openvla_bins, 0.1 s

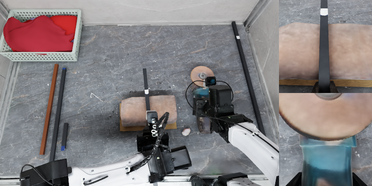R 259 37 780, 1 -23 97, 100 -3 -2, 64. L 38 121 692, -6 -50 86, 100 -7 3, 14. Camera 781, 0 -37 -93

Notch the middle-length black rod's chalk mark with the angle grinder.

128 127 120 125 128 128 63 128 128 128 128 128 128 0
